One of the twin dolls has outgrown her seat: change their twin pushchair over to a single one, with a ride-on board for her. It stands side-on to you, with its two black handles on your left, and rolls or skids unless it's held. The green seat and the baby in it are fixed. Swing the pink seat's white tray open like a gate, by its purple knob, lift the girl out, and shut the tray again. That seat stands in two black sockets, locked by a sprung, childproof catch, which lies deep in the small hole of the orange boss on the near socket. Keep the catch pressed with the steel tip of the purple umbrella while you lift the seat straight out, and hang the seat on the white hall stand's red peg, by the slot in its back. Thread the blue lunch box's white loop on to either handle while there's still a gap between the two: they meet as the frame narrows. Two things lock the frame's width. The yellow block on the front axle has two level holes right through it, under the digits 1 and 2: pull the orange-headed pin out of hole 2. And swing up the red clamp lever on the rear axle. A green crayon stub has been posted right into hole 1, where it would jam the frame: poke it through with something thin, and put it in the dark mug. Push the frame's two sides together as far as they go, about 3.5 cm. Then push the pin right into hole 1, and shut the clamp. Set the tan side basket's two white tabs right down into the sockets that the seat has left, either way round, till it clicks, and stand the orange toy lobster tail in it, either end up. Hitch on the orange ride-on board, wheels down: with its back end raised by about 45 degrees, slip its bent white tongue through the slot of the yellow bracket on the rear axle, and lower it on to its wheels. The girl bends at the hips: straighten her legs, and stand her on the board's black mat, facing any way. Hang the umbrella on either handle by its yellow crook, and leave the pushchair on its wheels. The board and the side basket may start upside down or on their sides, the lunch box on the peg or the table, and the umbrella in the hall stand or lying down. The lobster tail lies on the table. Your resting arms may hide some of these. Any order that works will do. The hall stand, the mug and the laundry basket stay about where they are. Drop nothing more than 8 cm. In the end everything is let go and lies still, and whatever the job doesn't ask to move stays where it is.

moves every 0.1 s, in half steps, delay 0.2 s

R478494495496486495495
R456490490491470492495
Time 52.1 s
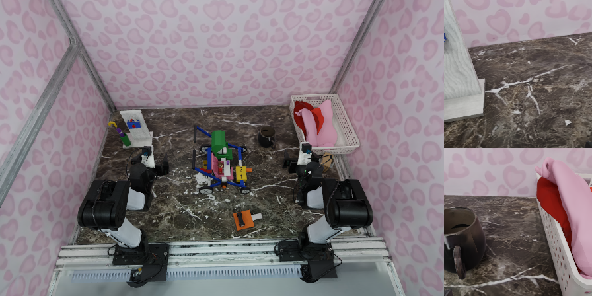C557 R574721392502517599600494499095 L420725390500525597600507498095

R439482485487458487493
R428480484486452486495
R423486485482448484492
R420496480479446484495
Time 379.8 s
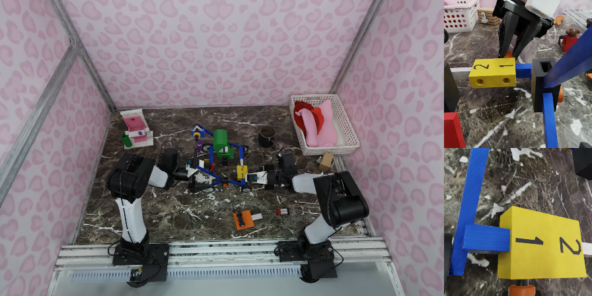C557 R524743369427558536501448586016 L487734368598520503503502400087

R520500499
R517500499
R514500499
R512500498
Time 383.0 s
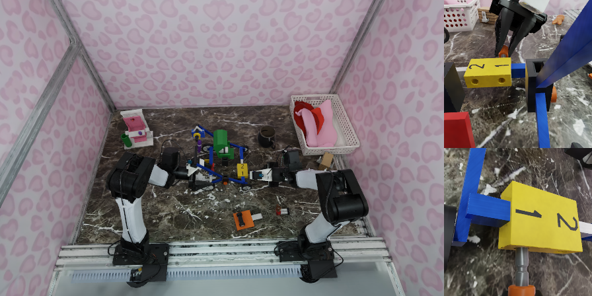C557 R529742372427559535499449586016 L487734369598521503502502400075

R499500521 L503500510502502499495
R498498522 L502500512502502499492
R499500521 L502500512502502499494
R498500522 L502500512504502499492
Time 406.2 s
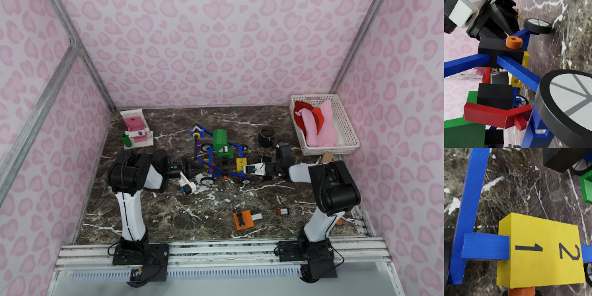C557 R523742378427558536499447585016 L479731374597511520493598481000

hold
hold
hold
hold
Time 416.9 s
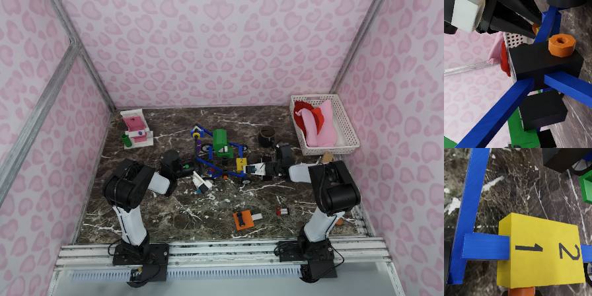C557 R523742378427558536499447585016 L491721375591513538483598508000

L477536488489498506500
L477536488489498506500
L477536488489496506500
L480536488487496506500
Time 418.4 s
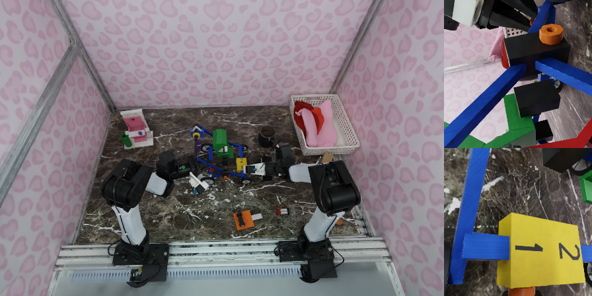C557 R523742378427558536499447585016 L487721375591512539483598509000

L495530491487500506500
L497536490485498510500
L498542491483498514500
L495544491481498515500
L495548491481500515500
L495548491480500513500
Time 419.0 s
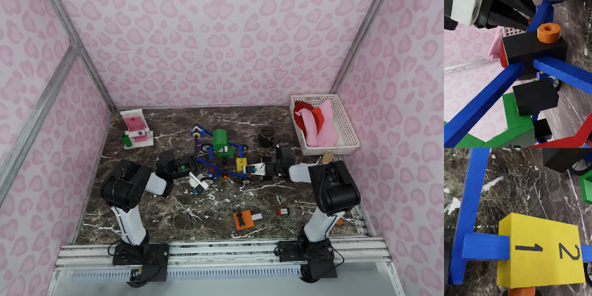C557 R523742378427558536499447585016 L487721375591514540481598509000

L494550489482500512500
L492550491480498511500
L492550491479498509500
L492550491479498509500
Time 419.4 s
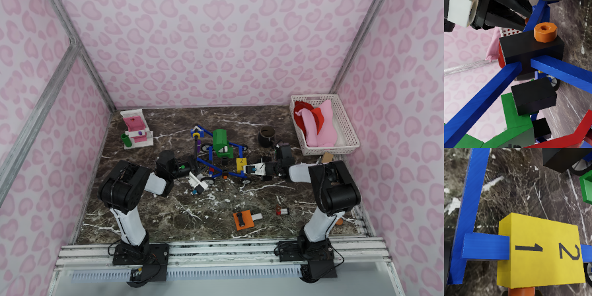C557 R523742378427558536499447585016 L487721375591515539480597510000

L494550489479498509500
L494550489479498509500
L494550489479498509500
L494550489479498509500
L494550489479498509500
L494550489479498509500
L494550489479498509500
L488550489479498509500
L484552490479498509500
L483552488479498509500
L483552488479498509500
L486552488479496509500
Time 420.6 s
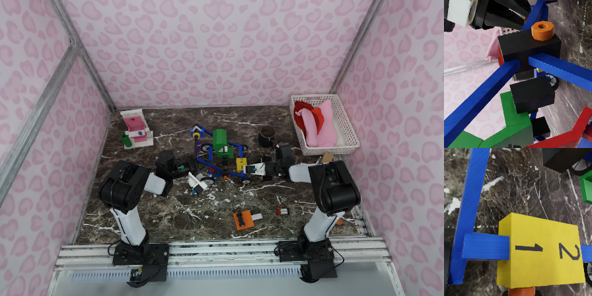C557 R523742378427558536499447585016 L486721375591515539480597510000

L486550488479496509500
L488550489479496509500
L491550489479498509500
L494548489479498509500
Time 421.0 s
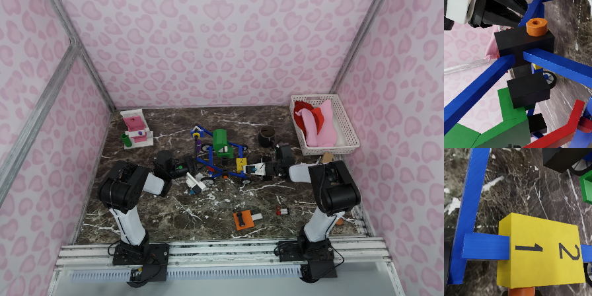C557 R523742378427558536499447585016 L484722375591515539480597510000

L494548489479498509500
L496548488479498509500
L497548490479498509500
L497546490479496509500
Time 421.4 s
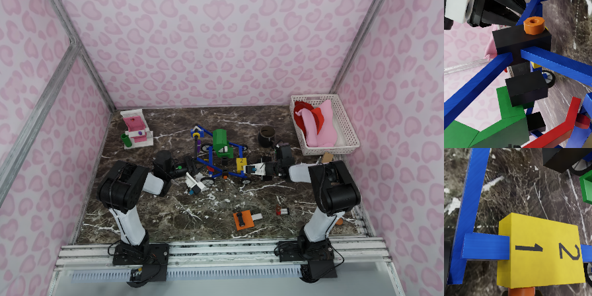C557 R523742378427558536499447585016 L484722375591515539479597510000

L497546490479496509500
L497546490479498509500
L497546490479496509500
L491550489478498508500
L487554490475500504500
L483558488473500504500
L483558488473502501500
L489550486477506500500
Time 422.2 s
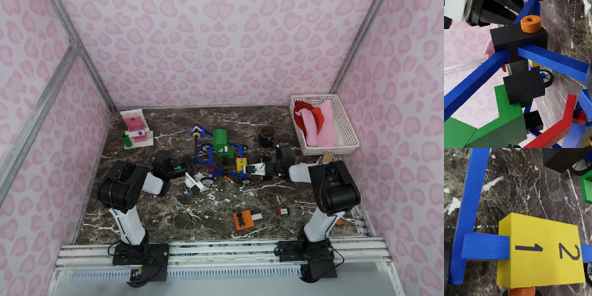C557 R523742378427558536499447585016 L482724375590516539479597508000

L492522493489508496500
L493520495489506496500
L495524497489504496500
L493528498487502497500
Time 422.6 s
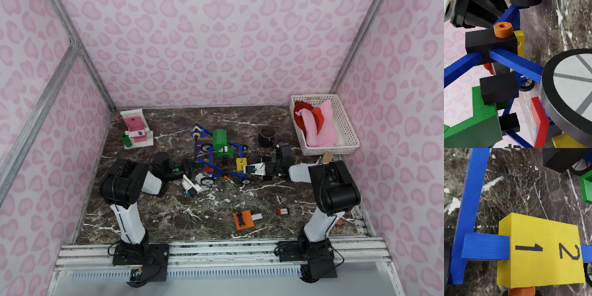C557 R523742378427558536499447585016 L480729374591519536479598501000

L493530498486502498500
L492532499484500500500
L493532498483500501500
L493534498483498501500
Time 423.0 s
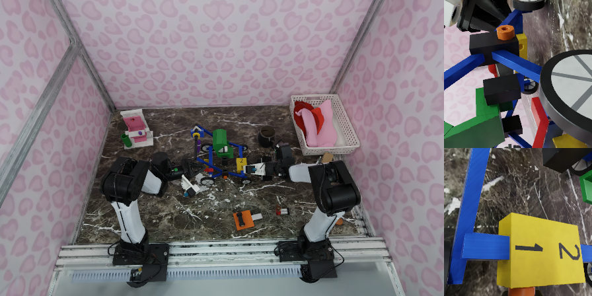C557 R523742378427558536499447585016 L480728374593516534482598503000

L494534499484498503500
L494532499484496503500
L494534499483496504500
L494534499483496504500
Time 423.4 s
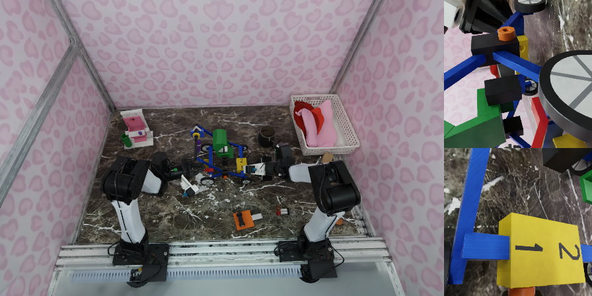C557 R523742378427558536499447585016 L479728373593515532483598503000

L494534499483496504500
L494534499483496504500
L494534499483496504500
L494534499483496504500
L494534499483496504500
L494534499483496504500
L494534499483496504500
L494534499483496504500
L493518501483496504500
L494504502483496504500
L487490500483496504500
L482476499487496503500
R500502500500500500530 L472466500494496502500
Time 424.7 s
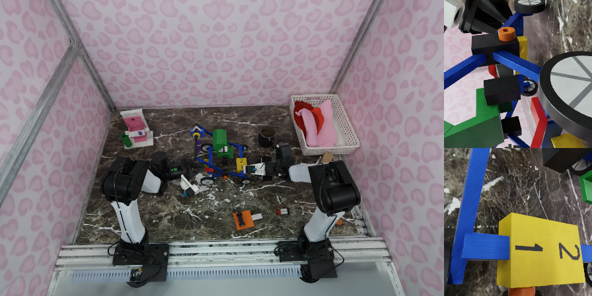C557 R523742378427558536499447585016 L479729373593517532482598500000

R500502500500500500530 L468460495
R512492496500500500522 L474460493
R522488485 L484466490506506498500
R526486479 L492470491506508498500
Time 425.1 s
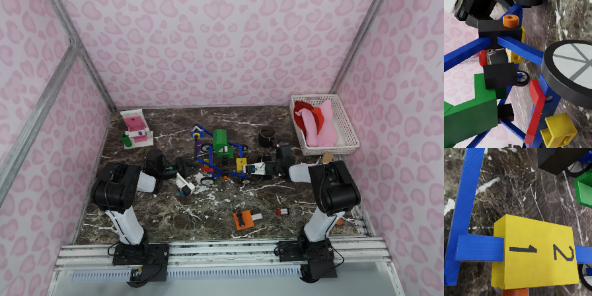C557 R522741379426557537499445583045 L473726374591522536480598491000

R528498475492500496500 L495472491507508497500
R525510470488500494500 L498468494510508497500
R522516470486498496500 L502466496512508496500
R522518467486498496500 L503466497512506496500
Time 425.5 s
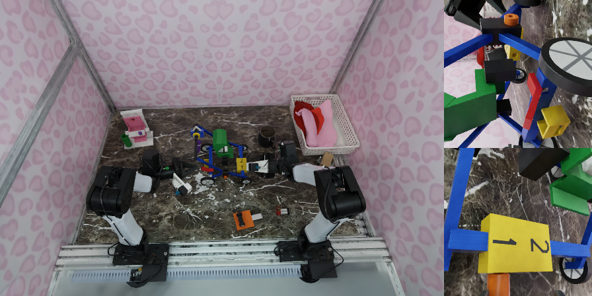C557 R525736380426554540501441581045 L471726373591523535479597489000

R522518467486498496500 L503466500513506497500
R518520468486498496500 L503466500513506497500
R516520469486498496500 L503468500513506497500
R516522469485498494500 L504468502513506494500
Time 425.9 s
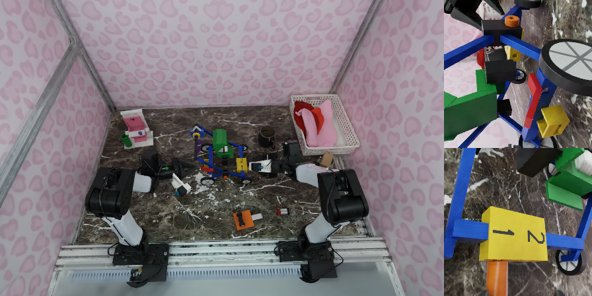C557 R527734379426554540500441581045 L471726372591524534479597488000

R515524470485500494500 L504468502513506494500
R511524473486500496500 L504468502515506496500
R508524475486500496500 L505468503515506496500
R508526475486500496500 L505468503515506496500
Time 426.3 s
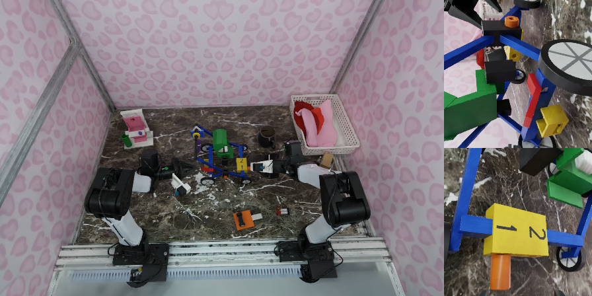C557 R528733378426554539500441581045 L470726372591524534479597488000

R508526475486500496500 L505468503515506496500
R507526477487500497500 L505468503515506496500
R507526477487500497500 L505468503515506496500
R508526478487500497500 L504470505515506496500
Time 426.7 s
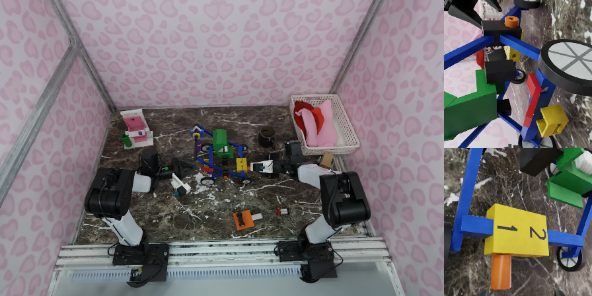C557 R528733378426555539500442581045 L470726372591524534479597488000

R507526477487500497500 L504474505512504496500
R508526478487500497500 L502482506509502498500
R508526478486500496500 L502486506
R508526478486500496500 L501488507
